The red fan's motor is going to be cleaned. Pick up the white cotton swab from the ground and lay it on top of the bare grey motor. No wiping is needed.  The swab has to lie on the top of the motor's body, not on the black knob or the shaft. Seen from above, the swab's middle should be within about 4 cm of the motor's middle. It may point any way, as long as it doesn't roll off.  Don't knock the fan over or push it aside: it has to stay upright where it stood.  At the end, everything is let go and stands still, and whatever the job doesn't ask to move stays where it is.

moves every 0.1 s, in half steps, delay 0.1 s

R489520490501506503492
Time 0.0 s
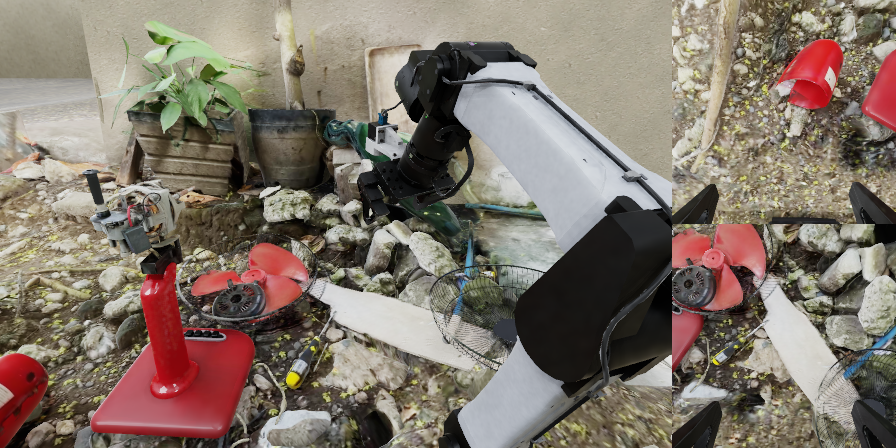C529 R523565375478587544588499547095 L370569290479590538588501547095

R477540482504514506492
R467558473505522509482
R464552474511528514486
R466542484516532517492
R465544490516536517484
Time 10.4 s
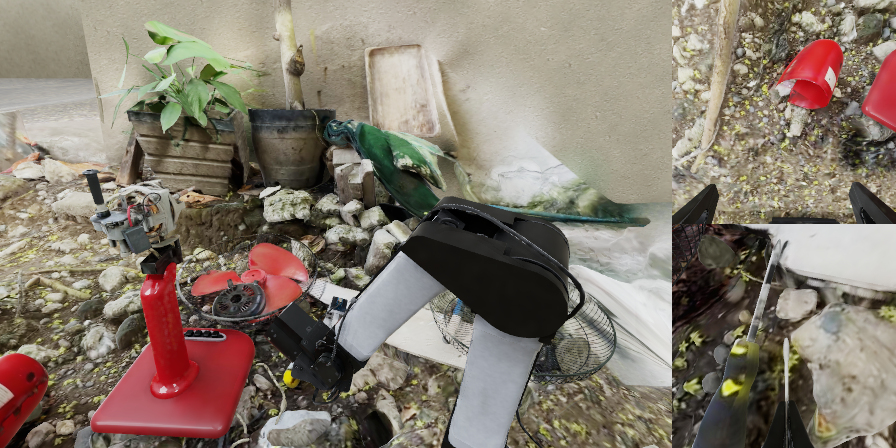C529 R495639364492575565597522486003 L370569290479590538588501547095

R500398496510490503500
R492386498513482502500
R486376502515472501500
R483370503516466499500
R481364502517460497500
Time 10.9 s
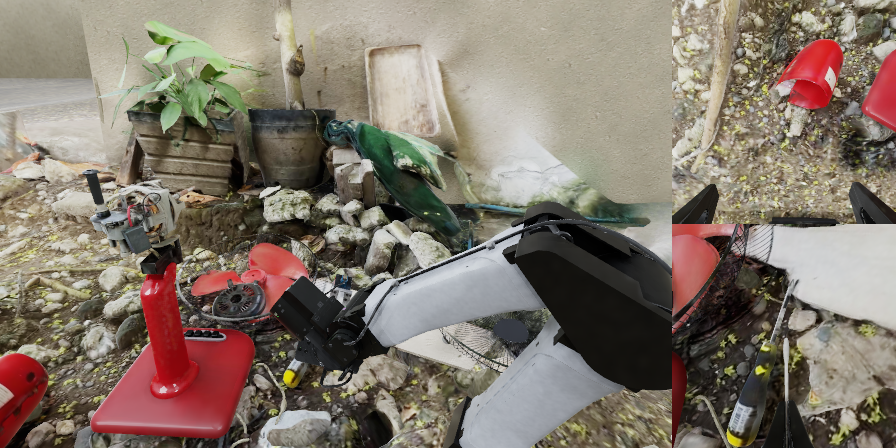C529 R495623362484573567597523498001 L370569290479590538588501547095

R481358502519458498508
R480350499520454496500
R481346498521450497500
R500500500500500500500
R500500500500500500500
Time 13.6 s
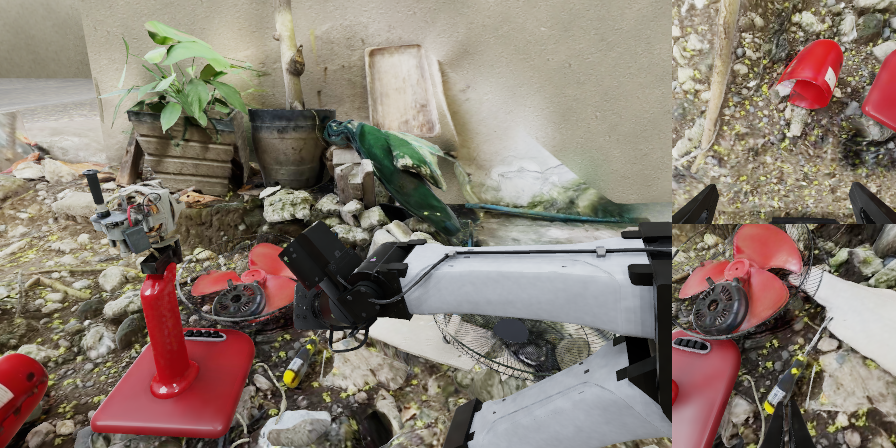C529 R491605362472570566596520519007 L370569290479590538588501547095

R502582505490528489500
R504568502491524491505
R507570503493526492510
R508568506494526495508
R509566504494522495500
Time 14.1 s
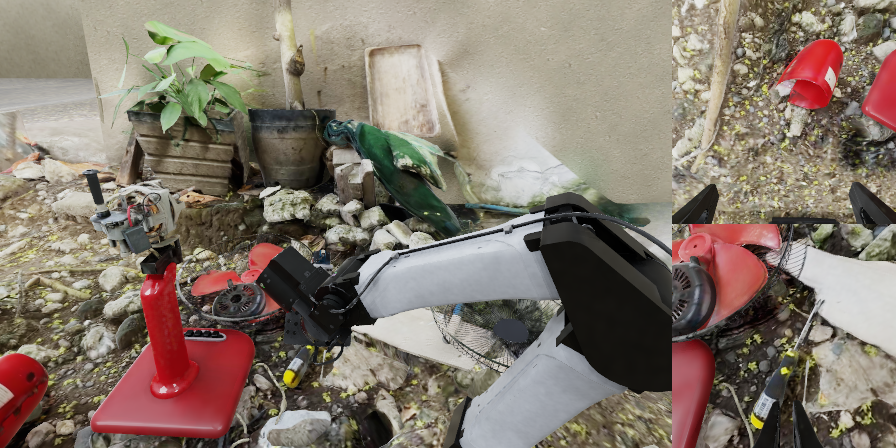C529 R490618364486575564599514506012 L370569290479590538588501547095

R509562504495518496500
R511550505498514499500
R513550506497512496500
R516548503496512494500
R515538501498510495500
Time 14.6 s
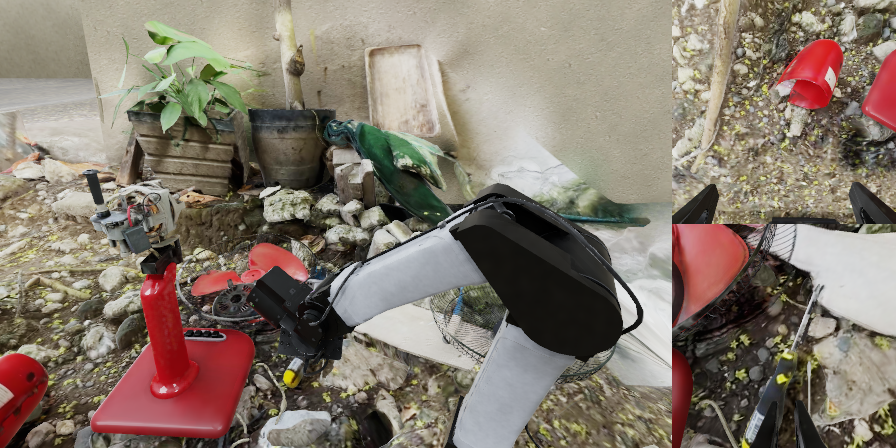C529 R489627366492577563599512498013 L370569290479590538588501547095

R517532502497508496500
R517528502499506497500
R518532500497506496500
R520538496496504494500
R521538497496504494500
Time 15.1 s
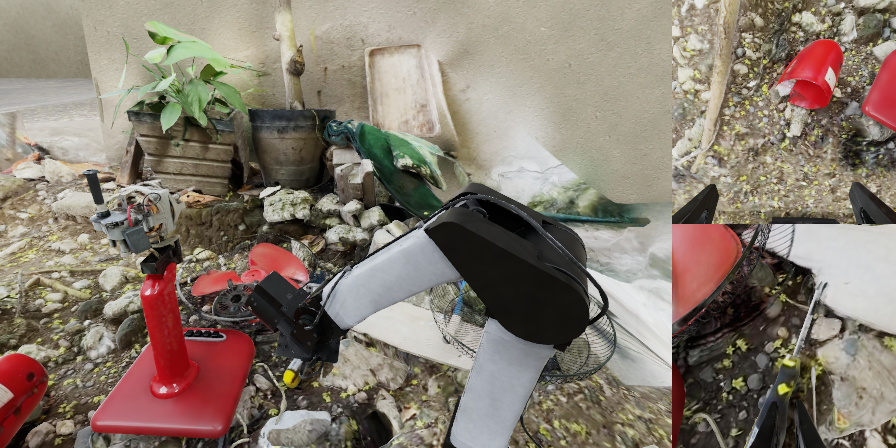C529 R488630368493577564599512496013 L370569290479590538588501547095

R521534497496504494500
R520528494496502494500
R520522492496502494500
R520520490496502494500
R521522488495502493500
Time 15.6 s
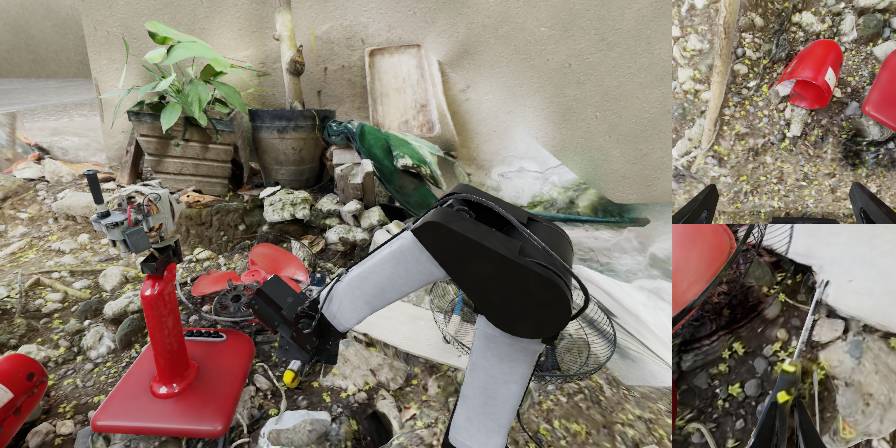C529 R488632369493576564599513495013 L370569290479590538588501547095

R524522487495502493500
R520518490495502493500
R515512492496502494500
R507506495
R506504496
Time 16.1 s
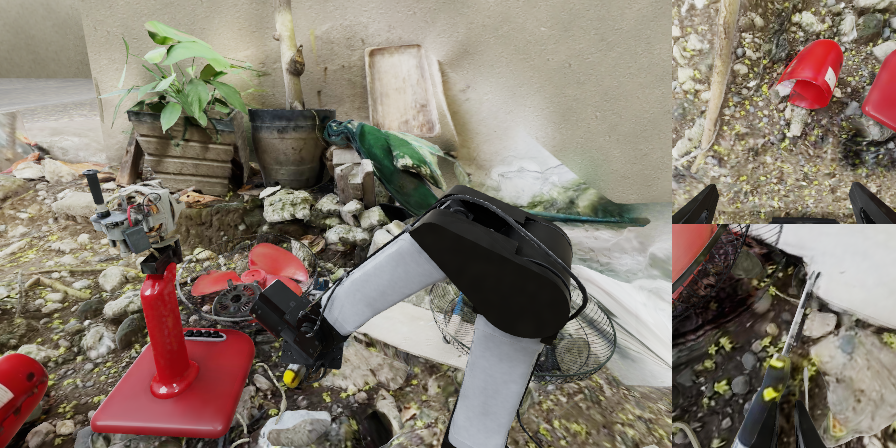C529 R490635368495578563599510494013 L370569290479590538588501547095

R504502497
hold
hold
hold
hold
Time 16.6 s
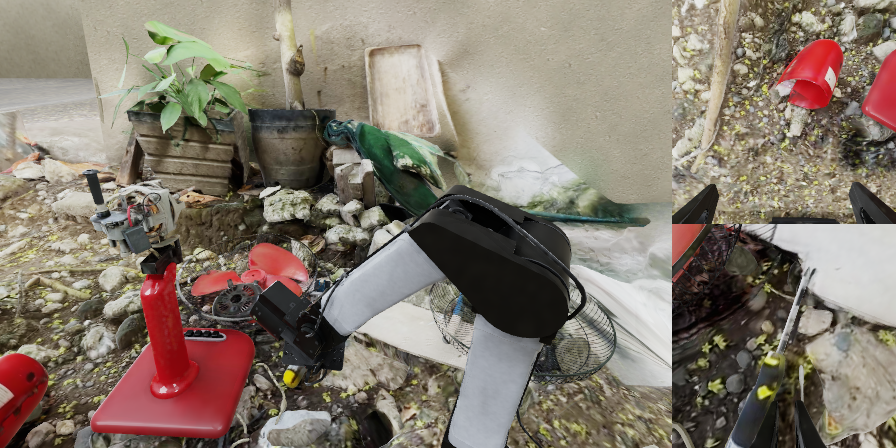C529 R491635367497578562599509493013 L370569290479590538588501547095

hold
R506510492495498496500
R514522480491498491500
R518536480489498490500
R517542484491498491500
R509536486492498494500
R497524496
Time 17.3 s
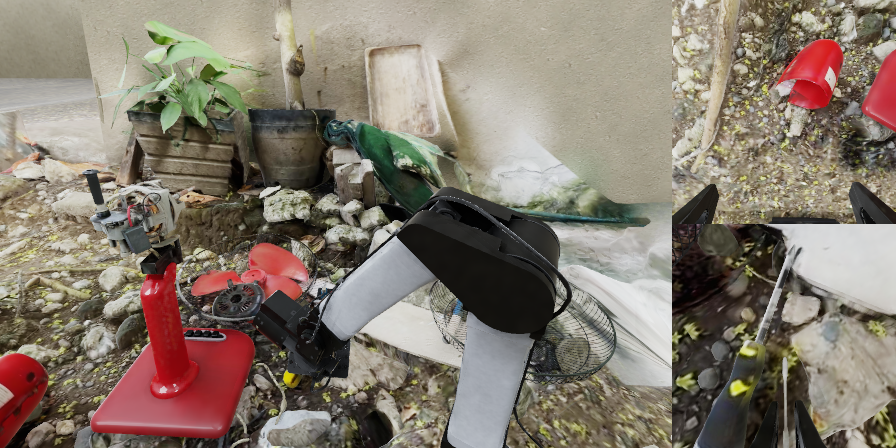C529 R495640365502581559600502493013 L370569290479590538588501547095

R489516504
R488514506499498506500
R491516505
R494518499
R497520496
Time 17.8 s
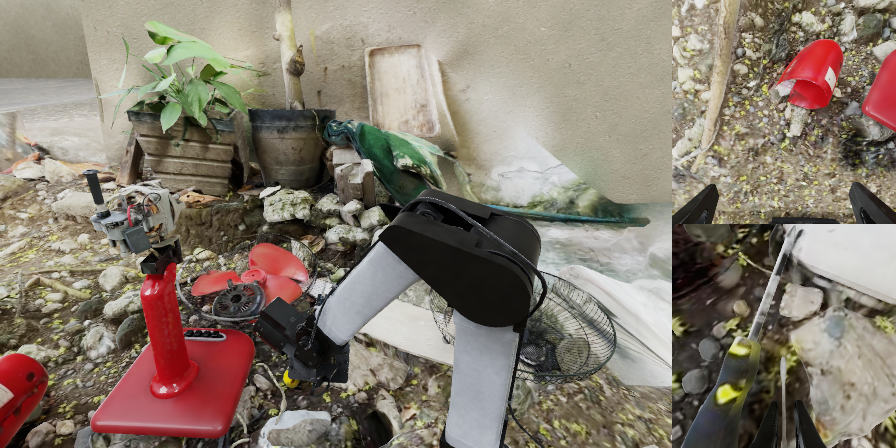C529 R495643366503581559600502493013 L370569290479590538588501547095

R499518493
R503518490
R505518489496496500500
R505516489495496497500
R504516487495496497500
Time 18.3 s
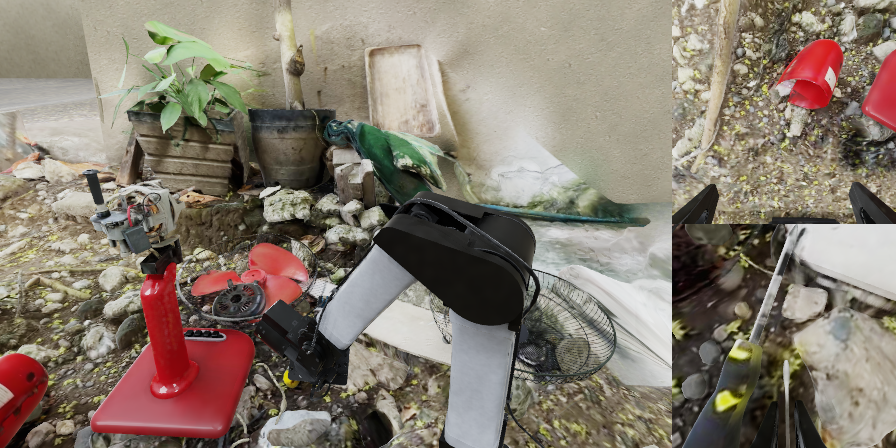C529 R494644366501579561600505492013 L370569290479590538588501547095

R504516487493496497495
R506516487493496497495
R506516487492496498495
R502516486492496498495
R500516487492496498495
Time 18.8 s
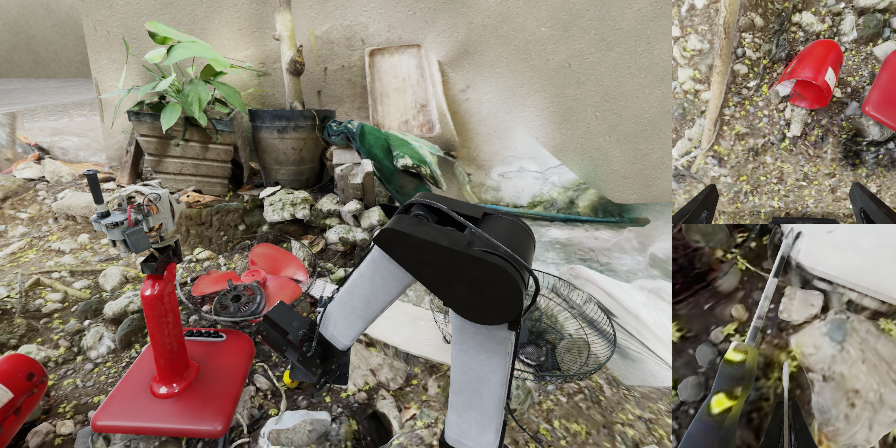C529 R495644367502579562600504492005 L370569290479590538588501547095

R501516485491496500500
R502516486489496499500
R502516486489496499500
R501516485489496499508
R501516485492494498500
R502514486492496498500
R502514487492496498500
R503514488492496498500
R503514488492496498500
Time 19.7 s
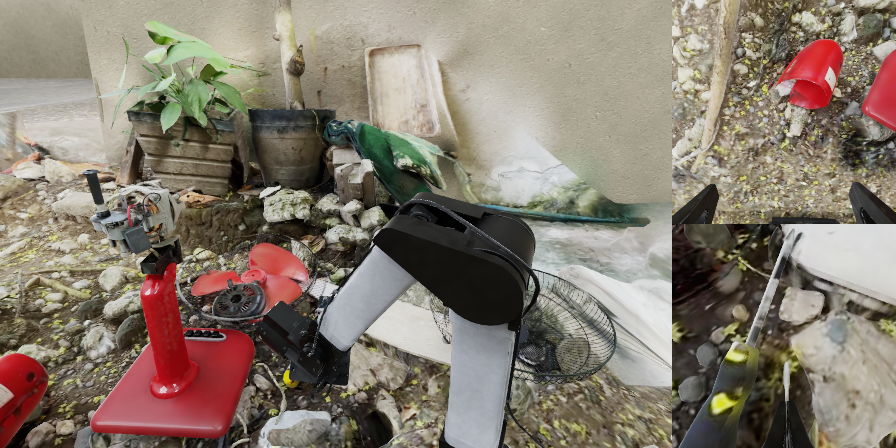C529 R495644367502579562600504492003 L370569290479590538588501547095

R502514486492496498500
R502514486492496498500
R502514486491496500500
R503514488491498500500
R503514488491498500500
R502514486492496498500
R502514486492496498500
R502504492492496498500
R501494498492498498500
R500486496491498500500
R497478496491498500500
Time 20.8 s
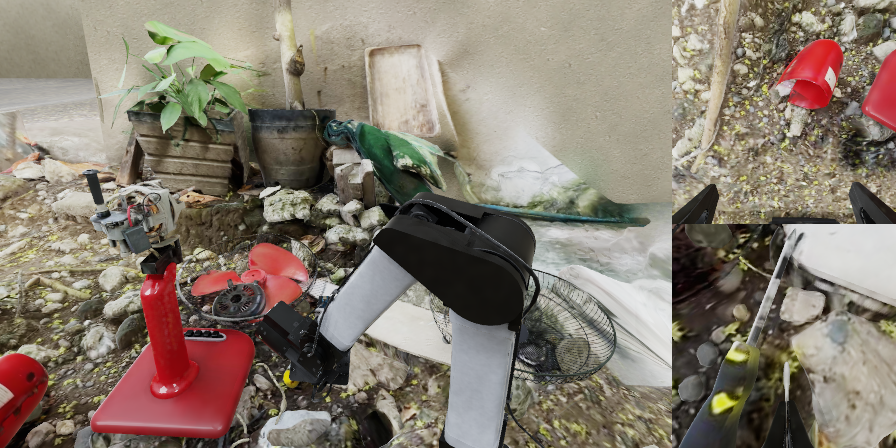C529 R495644367502579561600504493003 L370569290479590538588501547095

R499458493493496501500
R498442490
R495414493503494504500
R491396500507492503500
R487384505511486505500
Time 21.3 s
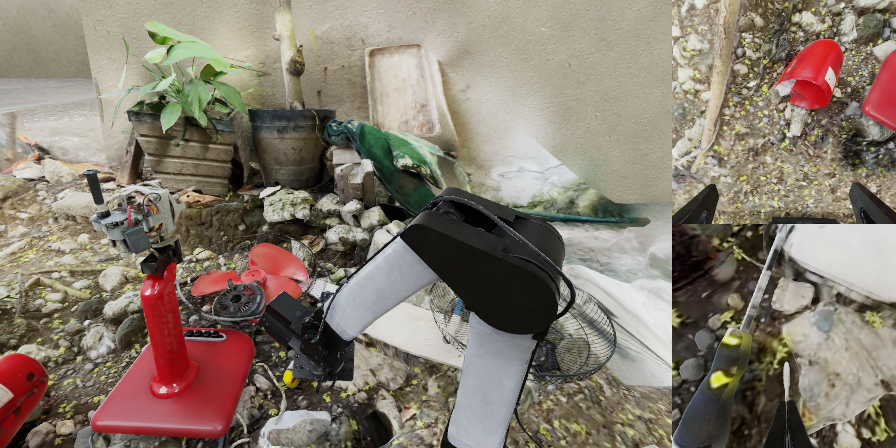C529 R497640363502583555600502495003 L370569290479590538588501547095

R482378505513482506500
R481376502515476505500
R479372501515470505500
R477366502517464506500
R474360503516462508500
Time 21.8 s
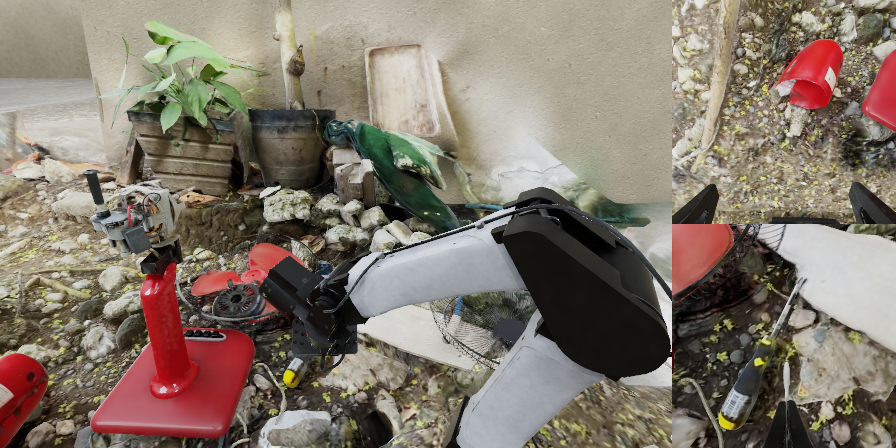C529 R495622362493581558600504507003 L370569290479590538588501547095

R472352502518458509500
R473348500518456509500
R471342495520452510500
R470338492522450510500
R466338488522448510500
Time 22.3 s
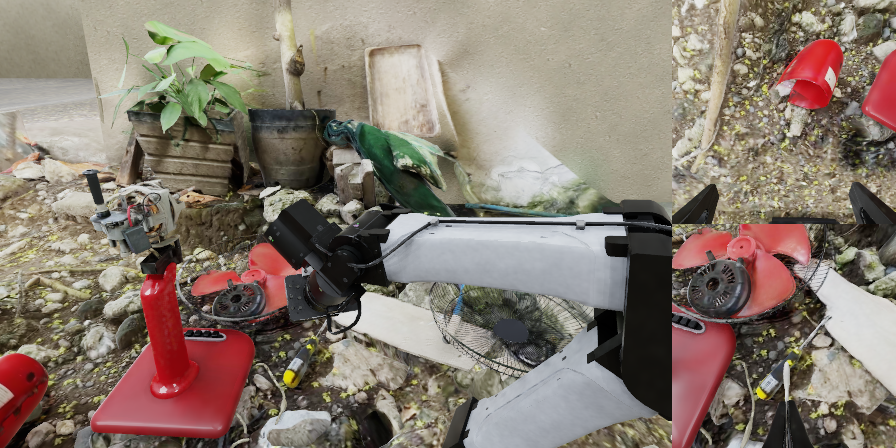C529 R490599361474577558594507534003 L370569290479590538588501547095

R465338485522446510500
R462342482522446510500
R464344478522446510500
R461348475522446510500
R459354474522446510500
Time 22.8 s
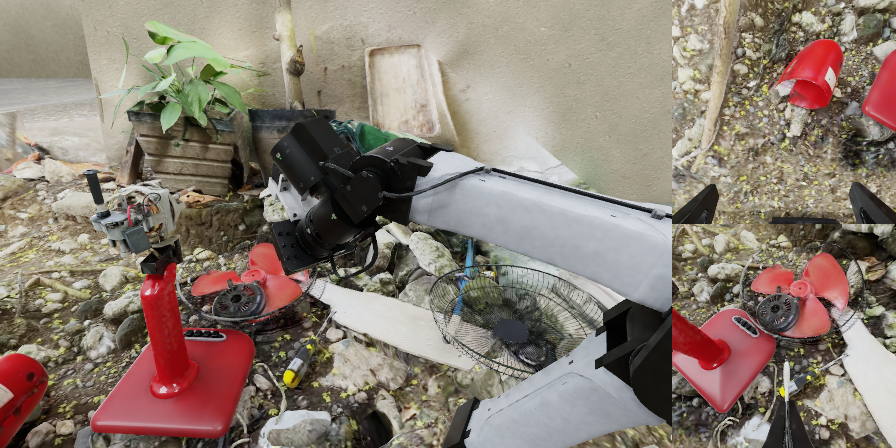C529 R482573359452571551578507562003 L370569290479590538588501547095

R455358474522446510500
R452360475521446512500
R440362478521446512500
R428368479520444514500
R422390487516452512500
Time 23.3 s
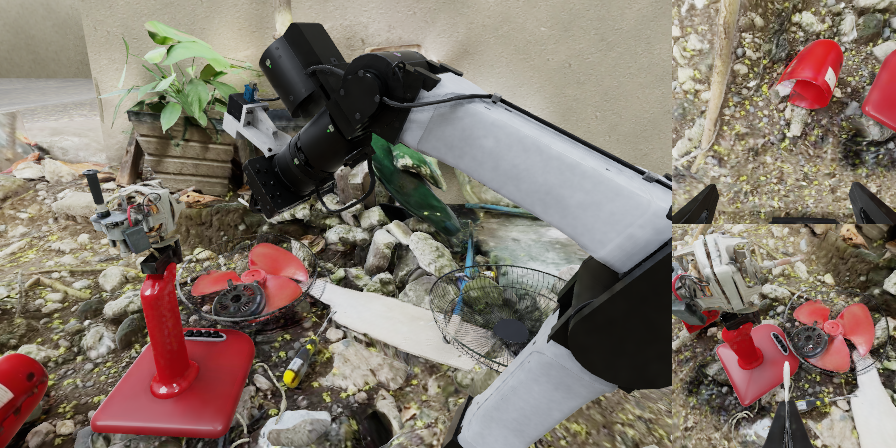C529 R470550356435565538554505584003 L370569290479590538588501547095

R427416491514460511500
R436434494514468509500
R452442493511474510500
R460444492512480512500
R467450491512486512500
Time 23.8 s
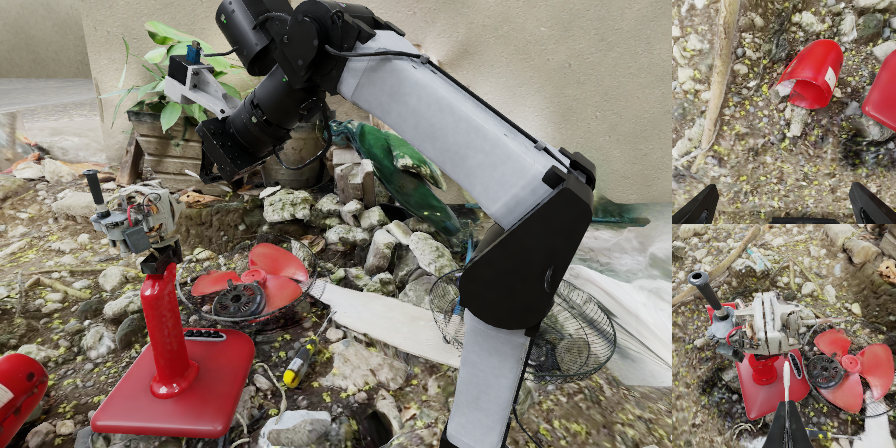C529 R456542358427564525535503594003 L370569290479590538588501547095

R470454492510488511500
R473454496510492511500
R479454499510494511500
R482456496510494511500
R484454497511494514500
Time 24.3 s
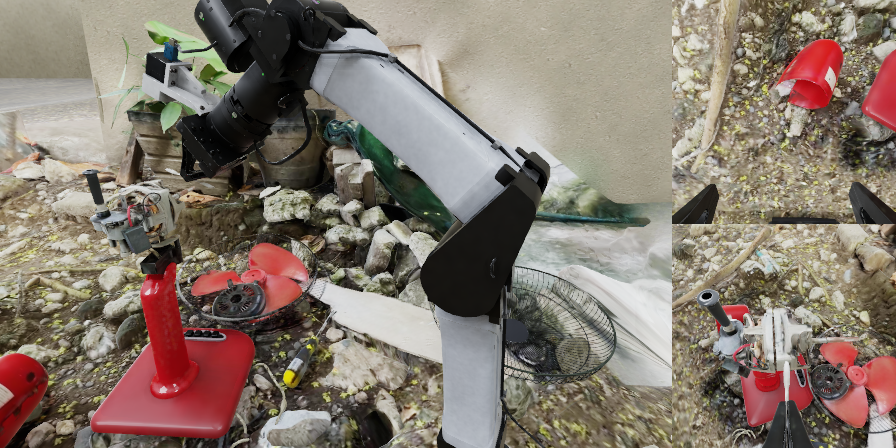C529 R450542358426564521530503595003 L370569290479590538588501547095

R484454497511494514500
R482454496511494514500
R487452496511496514500
R492454494511496514500
R497456492509498513500
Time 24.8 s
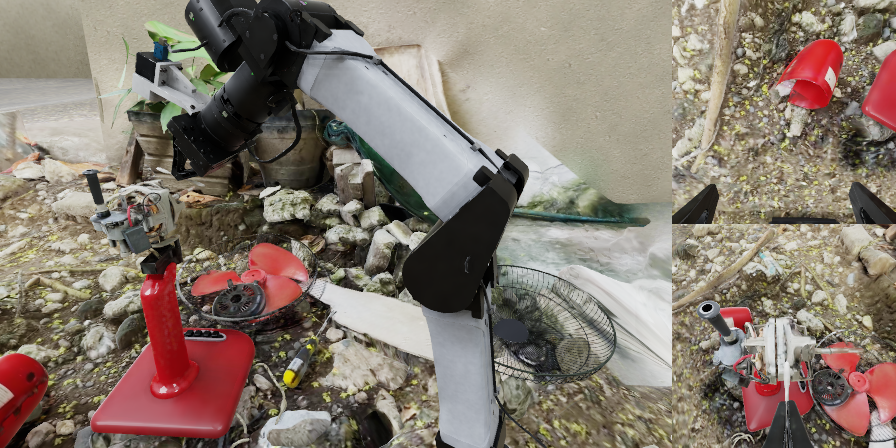C529 R447542359426564520528503596003 L370569290479590538588501547095

R499454493509498513500
R499454493509498513500
R498454495511498514500
R498460495509498513500
R499470497506498510500
R501474498505500507500
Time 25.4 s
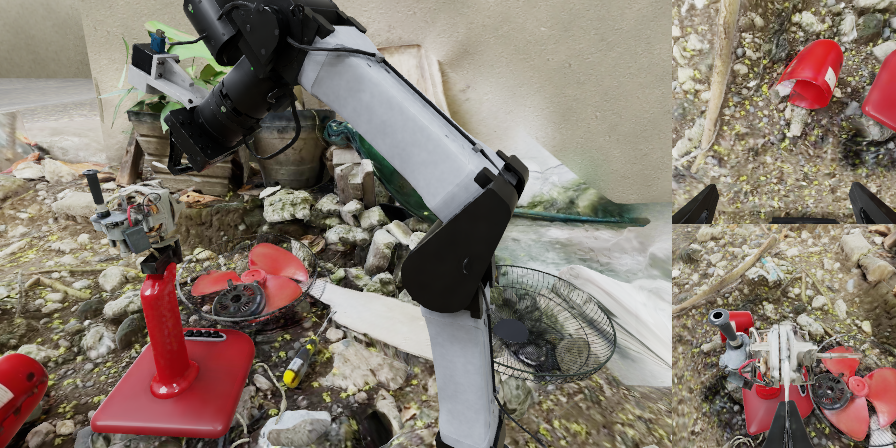C529 R446539358424562520527502596003 L370569290479590538588501547095

R504478497505500507500
R503486499
R503496499
hold
R502506501
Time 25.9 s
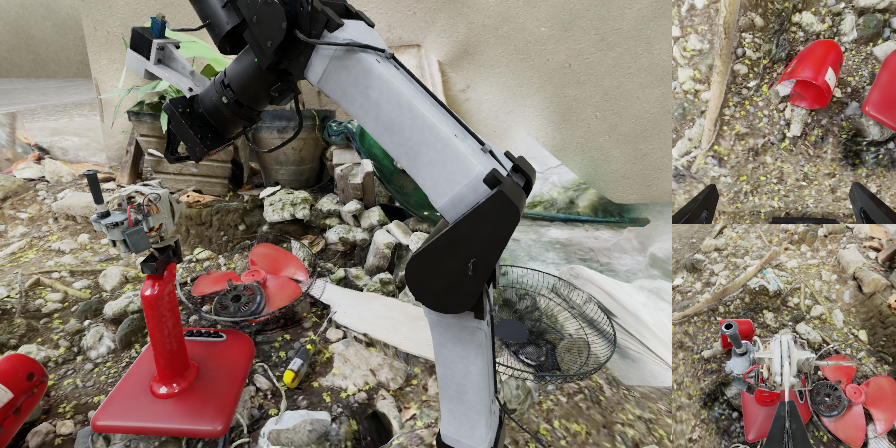C529 R446535358421558521526500597003 L370569290479590538588501547095

R502508501
R502506501
hold
hold
hold
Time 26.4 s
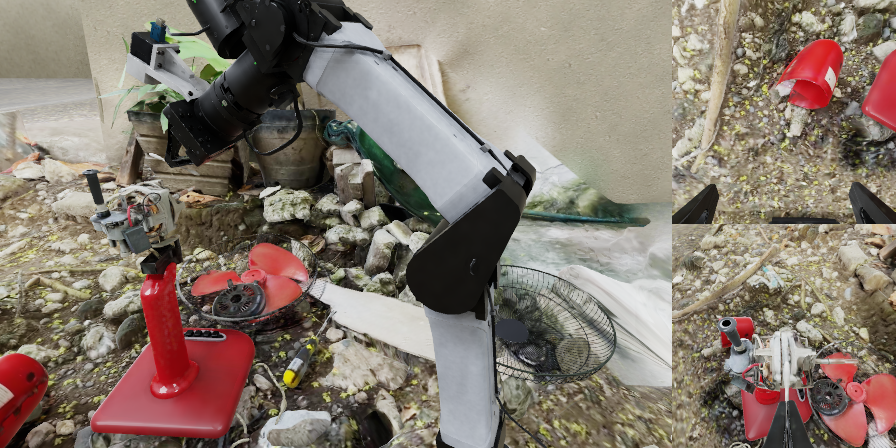C529 R446537358422559521526500597003 L370569290479590538588501547095

hold
hold
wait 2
R477506507499500497500
R458512513
R458514513498498495500
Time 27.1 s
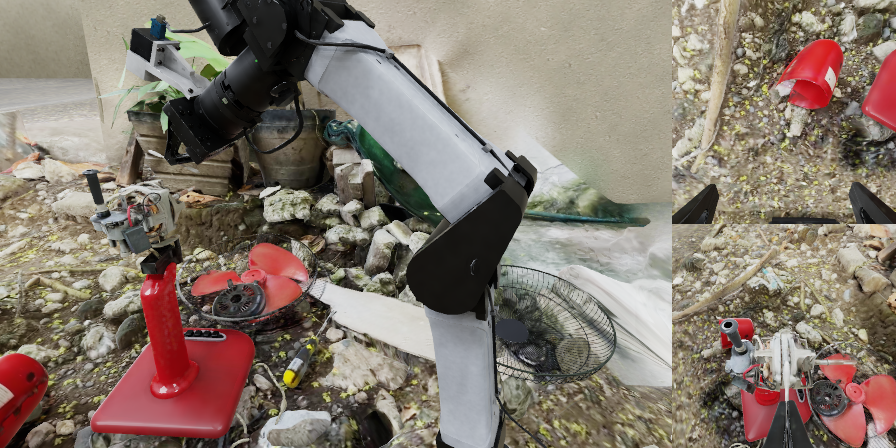C529 R445535358421557522526499597003 L370569290479590538588501547095

R455536514494498490500
R460546514493500488500
R464546509493500488500
R468542507493500488500
R480534506494500488500
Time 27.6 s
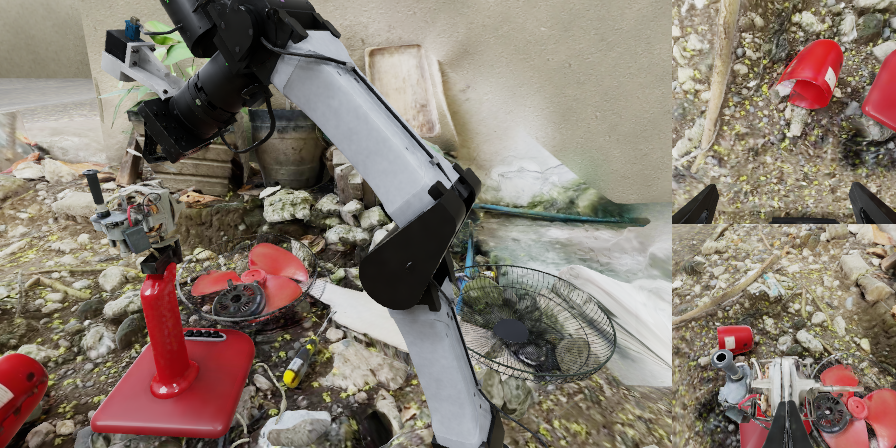C529 R437536360421558521524499597003 L370569290479590538588501547095

R487538505494500488500
R492546503493500488500
R490548502493500488500
R487550505494500488500
R488534503496500494500
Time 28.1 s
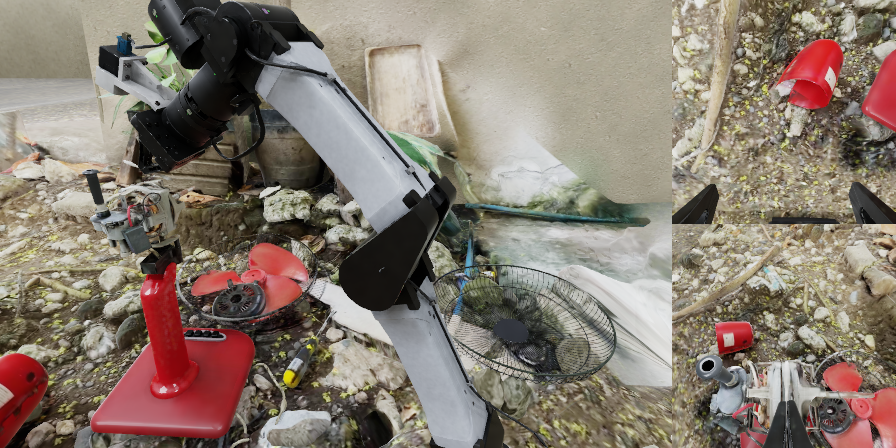C529 R435542361424563519524500597003 L370569290479590538588501547095

R492498503
R495492502
R496496500
R499496497
R501494498
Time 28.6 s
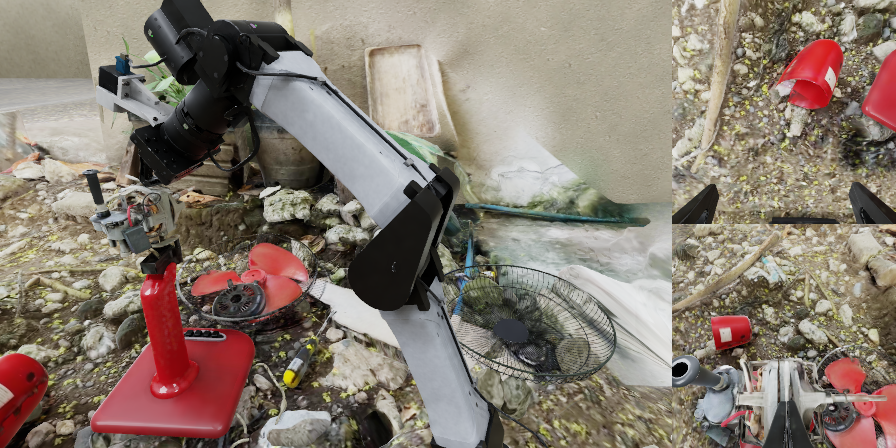C529 R434545362425564519524501597003 L370569290479590538588501547095

R501496498
R501496498
R501496498
hold
hold
hold
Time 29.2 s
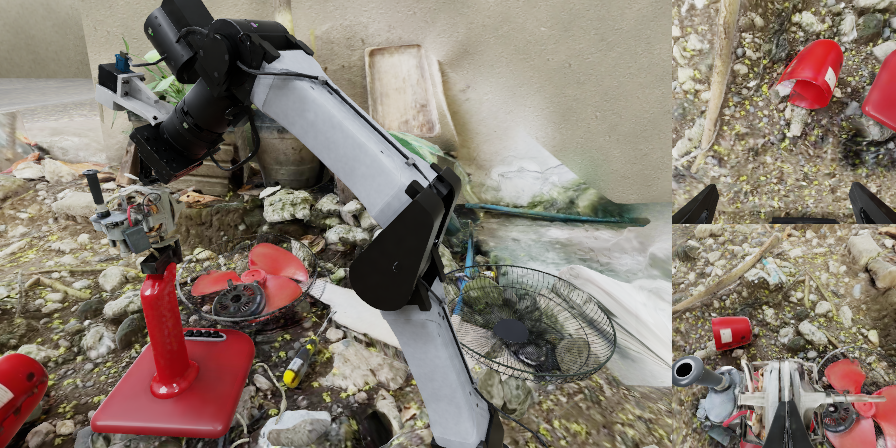C529 R434545361425563519524500597003 L370569290479590538588501547095

hold
R501502498
hold
R500504500500500500515
R497502501500500500515
R496504503500500500510
R496506503
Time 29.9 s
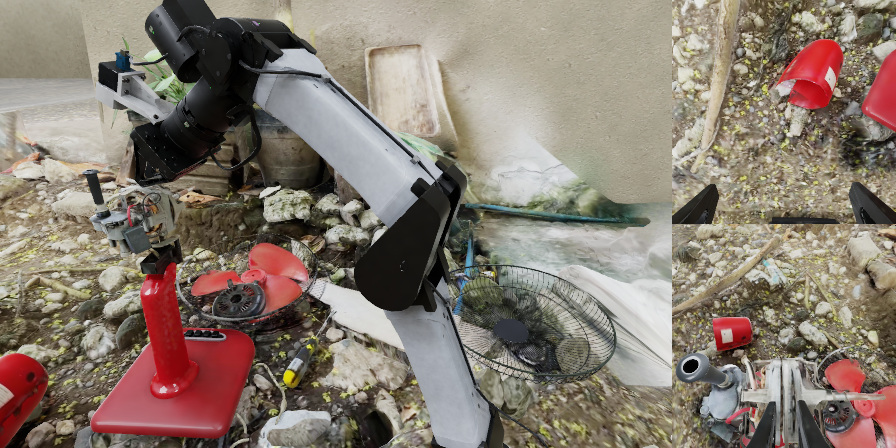C529 R434544361424563519524500597017 L370569290479590538588501547095

R496506503
R498508504
R507490499501500503508
R515472496503500508508
R533444491504500515511
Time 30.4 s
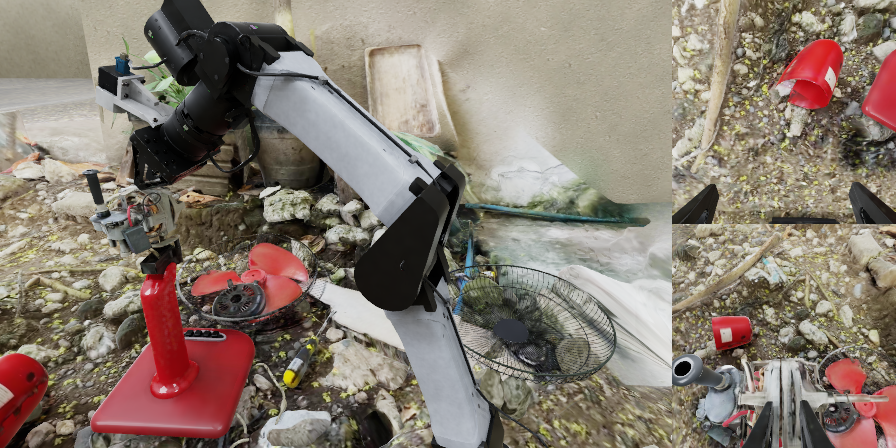C529 R434545361425563519524500597022 L370569290479590538588501547095

R548424488507500519507
R561416485506500520506
R568418484504500520500
R561436485501498516500
R549452486499498511500
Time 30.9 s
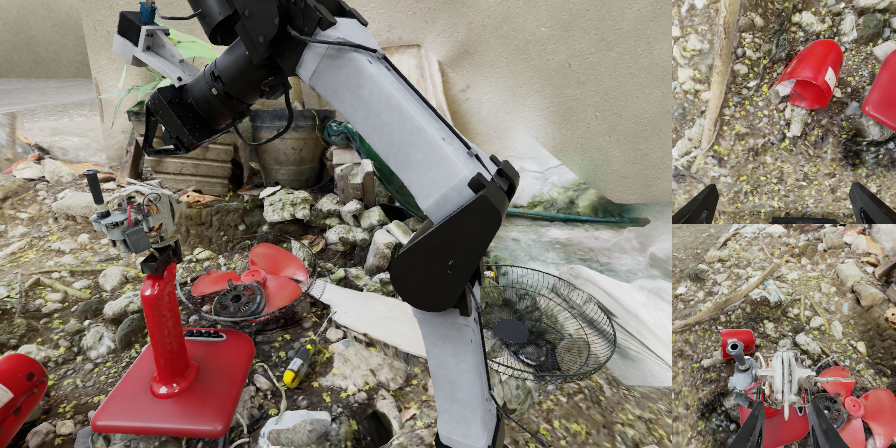C529 R445528358417551523525498597033 L370569290479590538588501547095

R527480491496496505500
R511500496
R504508497495498497500
R503508499
R503508499
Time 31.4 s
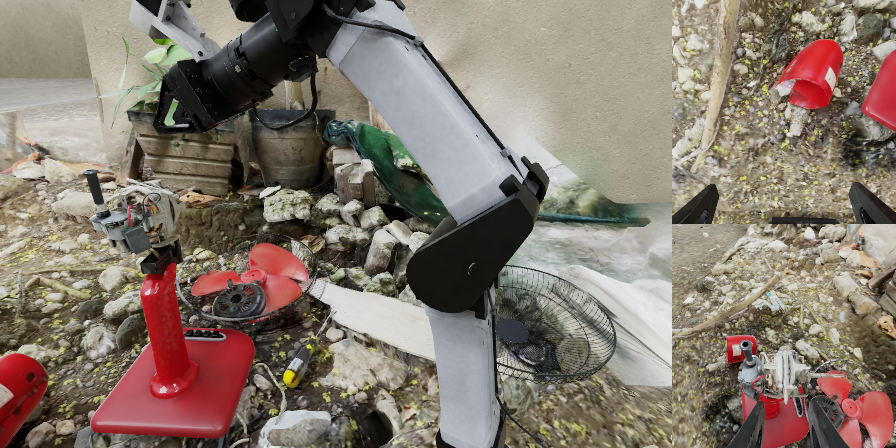C529 R449525357415548522525499597033 L370569290479590538588501547095

R504508502
R501506498
R500506500
hold
hold
hold
